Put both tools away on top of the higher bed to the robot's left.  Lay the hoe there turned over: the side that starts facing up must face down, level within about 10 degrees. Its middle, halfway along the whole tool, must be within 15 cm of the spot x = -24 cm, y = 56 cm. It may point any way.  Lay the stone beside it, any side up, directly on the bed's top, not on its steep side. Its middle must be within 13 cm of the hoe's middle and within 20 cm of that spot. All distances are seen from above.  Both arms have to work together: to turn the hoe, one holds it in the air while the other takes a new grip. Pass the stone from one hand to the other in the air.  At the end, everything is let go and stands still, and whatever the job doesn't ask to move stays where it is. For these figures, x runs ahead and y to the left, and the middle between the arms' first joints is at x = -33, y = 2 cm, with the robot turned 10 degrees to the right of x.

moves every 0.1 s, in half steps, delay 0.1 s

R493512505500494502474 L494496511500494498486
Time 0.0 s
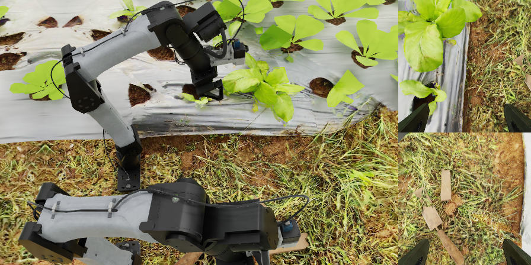C554 R530656293549587504513498401092 L515655407548587505513499401092

R485522511500490502474 L486494519500490498486
R464548525497474503488 L468484546501476494493
R447562538498462502500 L449474567504464493500
R428582552497448503500 L430462587504452489500
R421596563497436505500 L420454597507446485500
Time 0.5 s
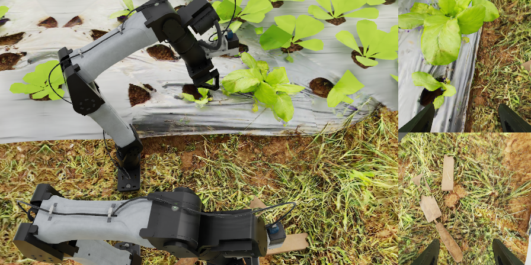C554 R523667296543590508523497403067 L510654415548587513527499404079

R418606566496432507500 L425450594508448483500
R422608567497430505500 L433448584510454484500
R431606563499436504500 L453452559509468486500
R439604557499442504500 L469456538507478487500
R460592545500458502500 L486464517506490489500
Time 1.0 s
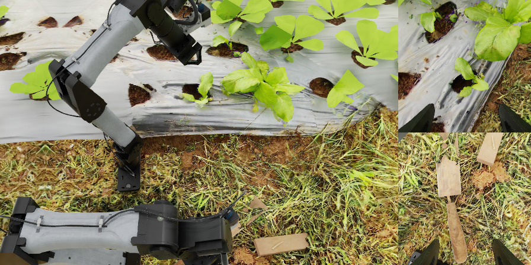C554 R507692308530593520559498419067 L496650433544584531558499419079

R476582534502472500500 L495468505506496491500
R491556523502484498500 L500474498504500493500
R494536517502490500500 L500474498504500493500
R499514514502494498500 L500474498504500493500
R500504510 L500476498504500493500
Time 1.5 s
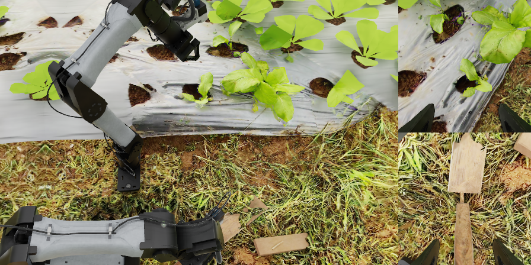C554 R503707312525594523570499429067 L495649435544583533561499420079

R500500508 L500476500504500493500
R501500506 L500476500504500493500
R501500506 L500476498504500493500
R501500506 L502476498504500493500
R501500506 L502476498504500493500
R501500506 L502476498504502493500
R499500506 L502476498504502493500
R499500506 L502476498504502493500
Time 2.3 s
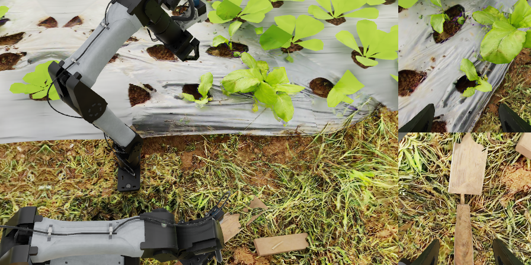C554 R503707313526594523571498429067 L495649435544583533561499421079

R499498506 L502476498506502493500
R499498504 L500476498506502493500
L500476498506502493500
L500478498506502493500
R501508504 L500478498506502493500
R501516506 L500476498506502493500
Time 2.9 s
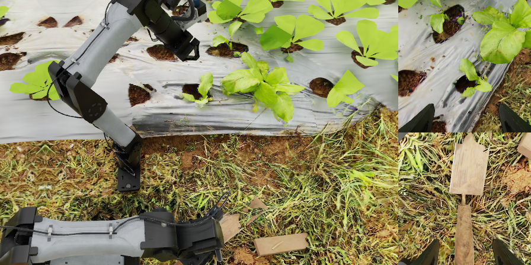C554 R503707313526594524571498430067 L495649435545583533561499421079

R500540508 L500478498506502493500
R502556511504502501500 L500476498506502493500
R500566510 L500478498505502495500
R498568510 L500476498506502493500
R496556509 L500476498506502493500
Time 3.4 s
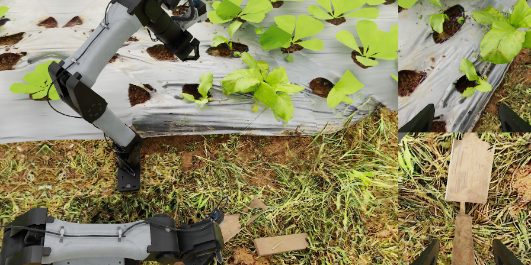C554 R505717315528593525572497430067 L495649435545583533561499421079

R496544507 L500476498506502493500
R499526504 L500476498506502493500
R498516502 L500478498506502493500
R498506500 L500478498505502495500
L500482498
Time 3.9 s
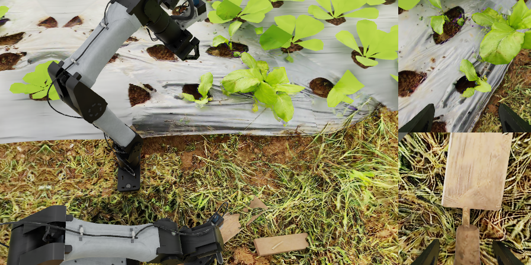C554 R504725316526593526572499430067 L495648435545583533561499421079

L500486498
L500490498
L500492498
L500492498
L500492498
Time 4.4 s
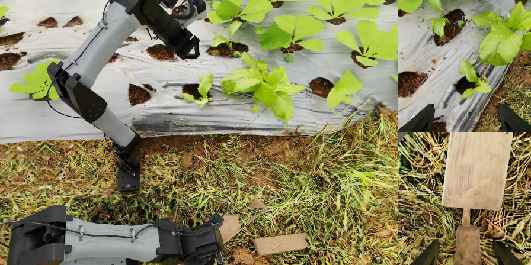C554 R504725316526593526571500430067 L495647435546582534561499421079

L500492498
L500492498
L500492498
L500492498
L500496498
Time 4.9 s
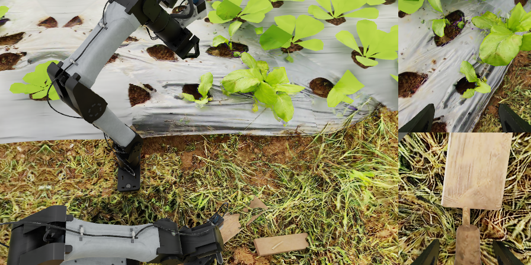C554 R504725316526593526571500430067 L495646435546582535561499421079

hold
hold
hold
R500500500500500500460
R500500500500500500460
R500500500500500500460
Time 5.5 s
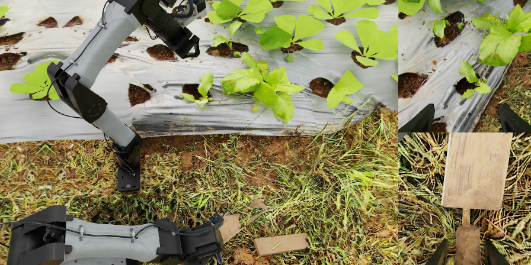C554 R504725316526593526571500430038 L495646435547581535561499421079

R500500502500498500470
R500500500500498500471
R500500500500498500471
R503484503 L505502497497498495500
R507466506 L511502496494498491500
R523426515504502499490 L529502490489494477500
R546386526508506493490 L544506487483492466500
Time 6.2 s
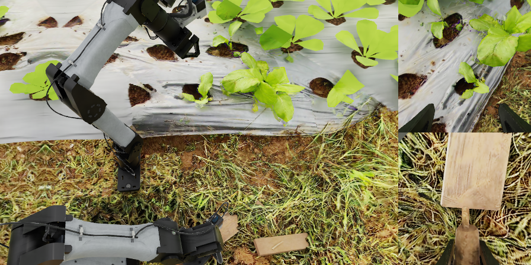C554 R503724316522594525571502430030 L496645434550580535560497420079

R577362543522516484490 L554514475470490457500
R596350557533524478490 L562518466461490451500
R593360571546532483490 L566518457454492447500
R587372582557536490490 L568520449448496448500
R585376590567538494490 L563520442443500449500
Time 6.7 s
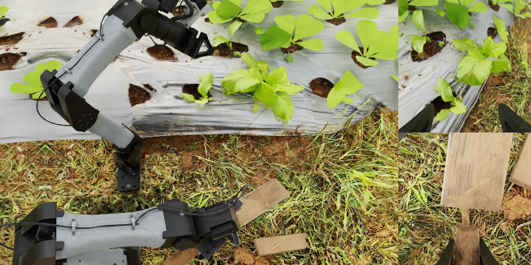C554 R514704323529590533562508422030 L507645432571564529558470424079

R587372592573540495490 L560520439441504453500
R582364597576536500490 L555522432438508456500
R577360598579532505490 L552522429435512460500
R573356599582524509490 L543526423432516463500
R567352598583520514490 L537528420429520467500
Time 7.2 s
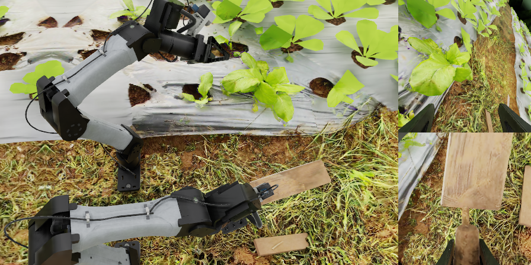C554 R531688339541572556542540418030 L518646422591540510537434435079

R559350596582512518490 L530532414428526472500
R553348597583508522490 L527534412429532479500
R547348596582500526490 L517538410427536487500
R539350594580494529490 L512542406428540491500
R532352591577484533490 L502544402431544496500
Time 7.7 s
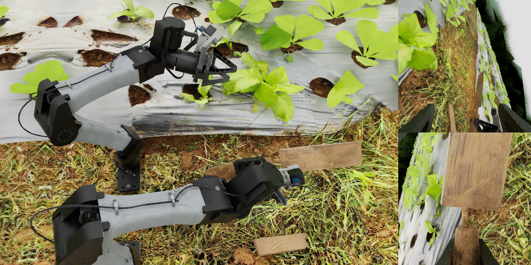C554 R546670357542545579525578442030 L525649408597517483508410458079

R524354589572478536490 L495548401432548502500
R516366579566474537490 L490552402435548509500
R509380572558470535490 L488552401438550513500
R500412555547472530490 L496552411447544517500
R497438544538474524490 L504552425454536523500
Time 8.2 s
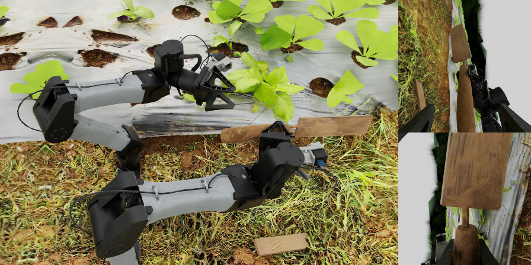C554 R554656373527517595508598480030 L525653390588498452490402486079

R490470527525480516490 L511546449464522523500
R489492514517486508490 L513536466475512521500
R489500504510492500490 L512528484482506517500
R489504502504494499490 L509524494487500512500
R494492501503496497490 L506522499492498510500
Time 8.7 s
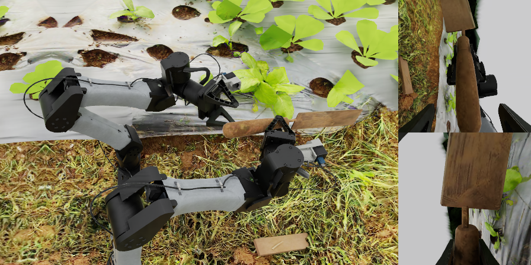C554 R554658378518507598497600493030 L526656381580496440496400501079

R494476501504496491490 L506522499492498509500
R494466501504496489490 L506522501494498509500
R494466501505496487490 L506522501494498509500
R496466501504496489490 L506522501494498509500
R496466501504496489490 L506522501494498509500
R496466501504498489490 L506522501494498509500
R496466499504498489490 L506522501494498509500
R496466499505498487490 L506522501494498509500
R496466499505498487490 L506520501494498507500
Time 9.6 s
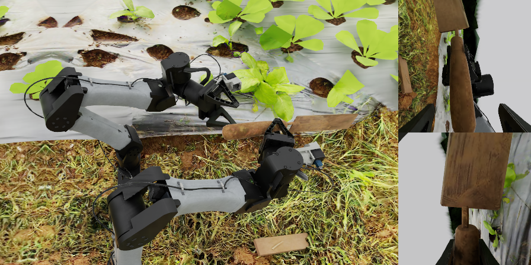C554 R554660378517508598495600493030 L526657380580496440497400502079

R496466499504498489490 L504516501495498505500
R496468499504498489490 L502508500
R496468499504498489490
R496468499504498489490
R496468499504498489490
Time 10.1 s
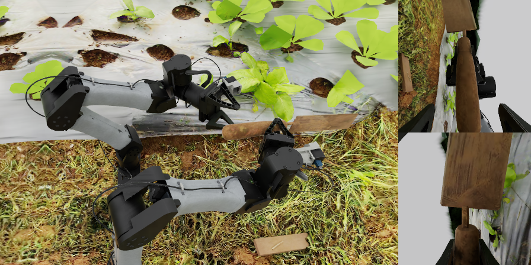C554 R553660378517508598495600493030 L526659380580497440500400505079

R496466499504498489490
R496466499504498489490
R496466499503498486490
R496466499503498486490
R496466499503498486490 L509500496500500502500
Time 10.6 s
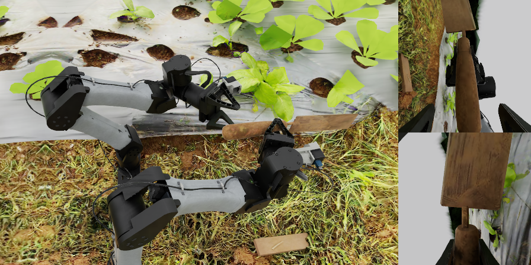C554 R553660378517508598495600493030 L526659380580496440499400505079

R498466500503498486490 L516500491501500504500
R496466499503498486490 L532496482503500507500
R496466499505498487490 L546486475505498505500
R496466499505498487490 L559472472509496496500
R496466499503498486490 L563468473510494492500
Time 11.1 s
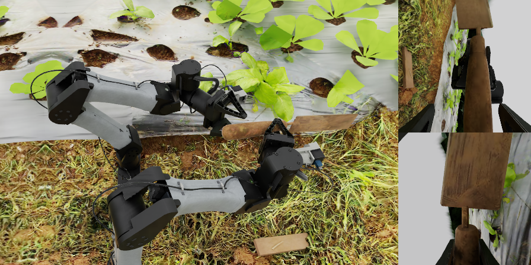C554 R553660378517507598495600493030 L531662375579502438509401507079

R498466500503498488490 L555474481508494493500
R496466499503498486490 L545472489508494491500
R498464500505498487490 L531468496506494489500
R498464500505498487490 L523468499507496487500
R498464500505498487490 L514466501507496487500
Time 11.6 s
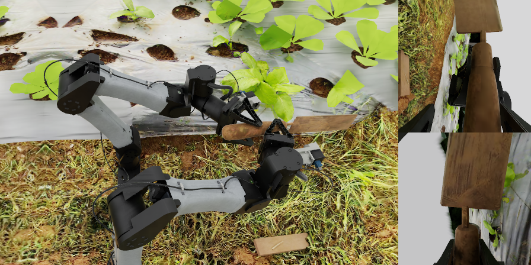C554 R553661378517508598494600493030 L539663370579505439511401506079

R496464499505498487490 L512468503506498489500
R498464500503498486490 L509466504506500489500
R498466500503498486490 L508466502506500489500
R498464500505498487490 L508468502506500489500
R498464500505498487490 L506472501506500491500
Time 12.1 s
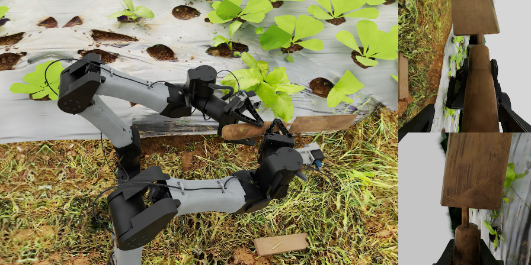C554 R553661378517508598494600493030 L540662370580504440510401506079

R498464500505498487490 L506472501506500491500
R498464500503498486490 L506472501504500491500
R498464500503498486490 L506470501504500491500
R498464500505498487490 L506472501504502491500
R498464500505498487490 L506472501504502491500
R498464500505498487490 L506472501504502491500
R498464500503498486490 L506470501504500491500
R498464500503498486490 L506470501504500491500
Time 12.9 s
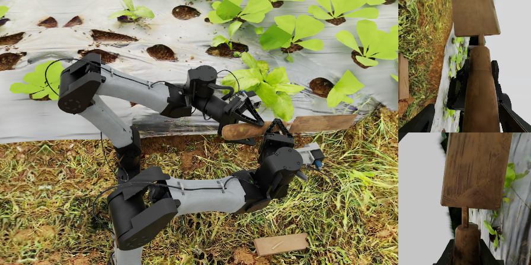C554 R553661378517508598494600493030 L540662371580504441510401506079

R498464500505498487490 L504474501504500491500
R498464500505498485490 L504478501504500493500
R498464500505498487490 L504478501504500493500
R496466499503498486490 L502478500504502493500
R496466499503498488490 L502478500504502493500
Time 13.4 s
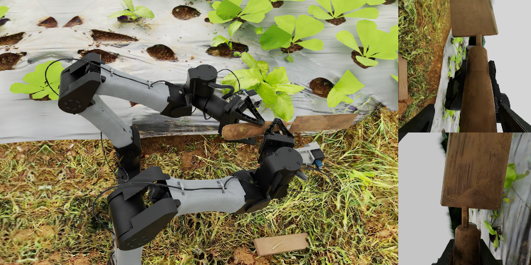C554 R553660378517507598495600493030 L540662371580504441509401505079

R498466500503498488490 L504478501504500493500
R498464500503498486490 L504478501504500493500
R498462500505498485490 L504478501504500493500
R498462500505498485490 L504478501504500493500
R498464500505498487490 L504478501504500493500
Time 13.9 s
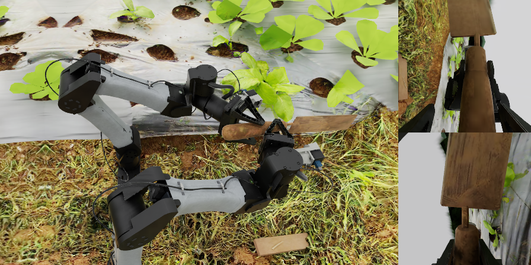C554 R553661378517508598494600493030 L540662371580504441509401505079

R496466499503498486490 L502478500504502493500
R496466499503498486490 L502478500504502493500
R498474500502498490490 L502476500504500493460
R498482500502498492490 L504474501504500493460
R498488500502498492490 L504474501504500493460
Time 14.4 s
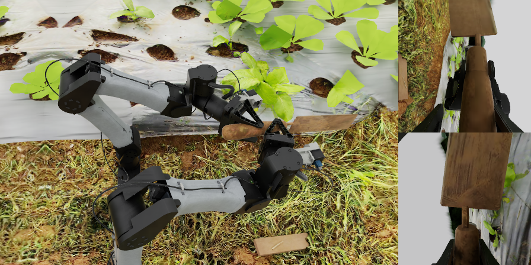C554 R553661378517508598494600493030 L540661371580504441508401505049

R498488500504500493490 L502478500503500495460
R500488500504500493490 L502480500503500495470
R500492500501500494490 L500478500503502495470
R500496500 L502476500504502493471
R500496500501500494490 L502474500504500493490
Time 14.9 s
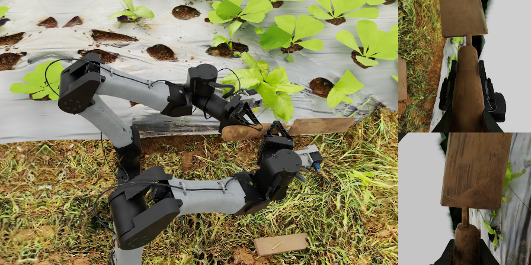C554 R553663378517508598492599493030 L540661371580504441509401505030

R500494500501500494490 L502474500504500493490
R500494500499500494490 L502472500504500493490
R502492500500498492490 L502470500504500491490
R502490500500498492490 L502470500504500491490
R502490500500498492490 L502470500504500491490
R502490500500498492490 L502470500504500491490
R502488500500498490490 L502470500504500491490
R502488500500498490490 L502468500504500489490
R502488500500500490490 L502468500504500489490
R502488500500500490490 L502470500504500489490
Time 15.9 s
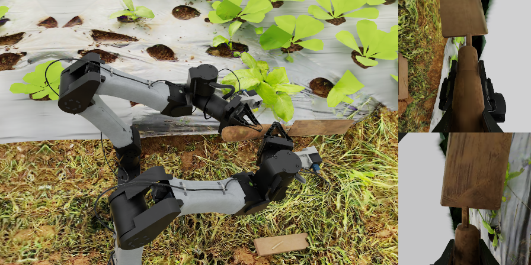C554 R553664378517508598490599493030 L540662371580505440510401506030

R502488500500500490490 L502470500504500489490
R502488500500498490490 L502470500504500489490
R502488500500500490490 L502470500504500489490
R502488500500500490490 L502470500504500489490
R502488500500498490490 L502470500504500491490
R500506500501500496540 L502470500504500491490
R500524500500500500540 L502472500504500491490
R500528500500500502540 L500474500504500491490
R500532500498500508514 L498486500503502495490
R499522485497500505508 L496490499
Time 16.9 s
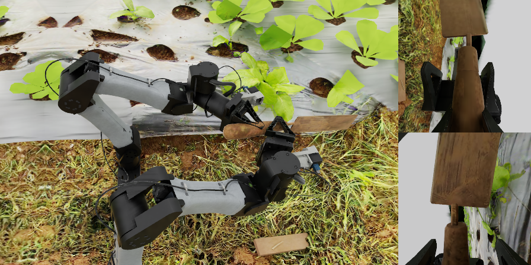C554 R553664378517507598493600494077 L541659371581504441508400505030

R498514473 L496490499
R505520450489508502500 L494490509505498495490
R513522431482516500500 L492490519509496496490
R530524416469526491500 L487484544520488492490
R543526413461532483500 L483470570532482486490
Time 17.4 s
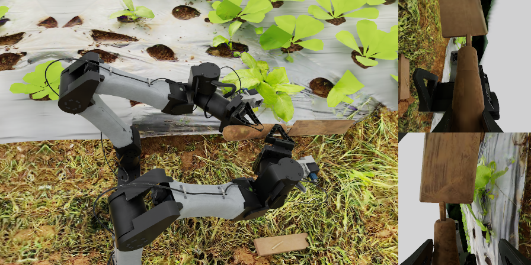C554 R553672371518519596484597484082 L540663372581510442514401503030

R554530419450532475500 L477456599545474481490
R564520422444530468500 L474444613556472475490
R562508421437522462500 L463454617564472479490
R556510418432518463500 L458466620567474484490
R549514414429510469500 L447472622568478490490
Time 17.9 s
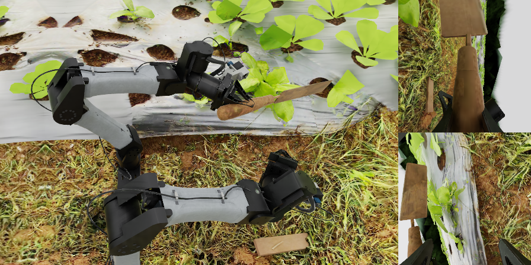C554 R557683359529549582480587455082 L536660393590522462516403482030

R542520409428504474500 L444472621569480494490
R536522407428496481500 L432470616570484497490
R529532404427492487500 L423470612572488499490
R520532404428486491500 L413474610569492504490
R515528403429482495500 L410476606568496508490
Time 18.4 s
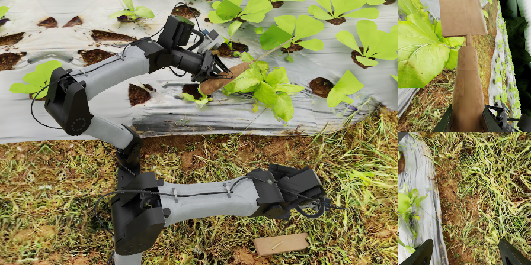C554 R557690345528579555486560421082 L522660420592539492531417454030

R510520404433476500500 L405482598565500512490
R506516403434472502500 L402492594560504515490
R502512404438468505500 L396500584554508518490
R498510403439466507500 L395500580549510519490
R499514410445466509500 L393498571547514518490
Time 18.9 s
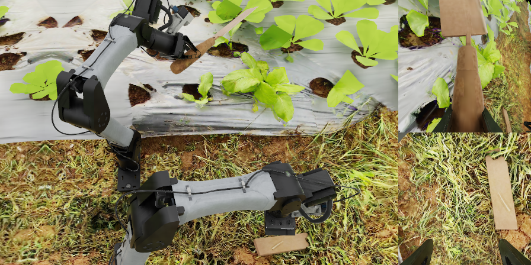C554 R553694331512596524501524403082 L498660443583554517551442436030

R498522416450468512500 L390498566547516518490
R500536431461476508500 L384500557543518517490
R504546442470484506500 L382504553541518517490
R501544455479492504500 L378508546539520517490
R500548463485498505500 L377510539537520516490
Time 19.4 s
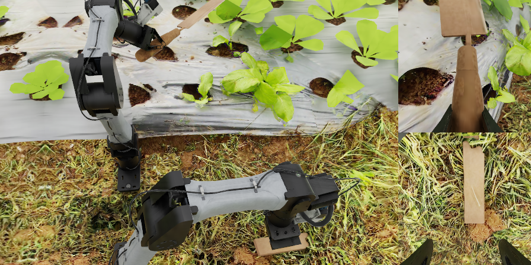C554 R551700321504600502520501402082 L470662458570565530561468427030

R498536471489502504500 L377514531535520516490
R499524475491504504500 L378516525534520515490
R499514475493506503500 L388522517530518513490
R501512478495506503500 L395526512527518510490
R501512478495506503500 L427532505520516504490
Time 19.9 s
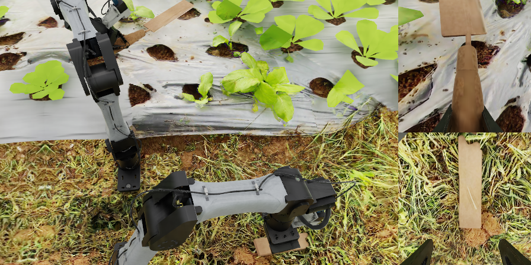C554 R551703319503600499522498402082 L440667464558572537560493420030

R501512478495506503500 L452536504514512501490
R501512478495506503500 L485530501509508496490
R500512480495506503500 L504528499503504488490
R500512480495506503500 L518524494498502481490
R500510482495504503500 L522520492495500476490
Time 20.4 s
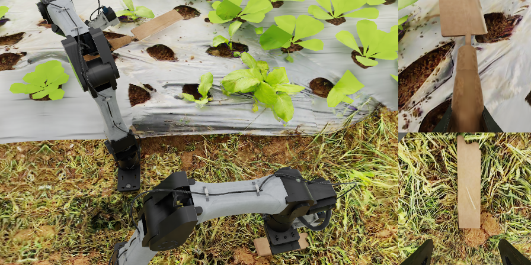C554 R551704319503600499521498402082 L429672466551576539554507416030

R499510485495504503500 L522516492495498474490
R499510485495504503500 L522514494495496474490
R499508485496504501500 L522514494495496474490
R499508485496504501500 L524514493495496474490
R499508485496504501500 L524514493495496474490
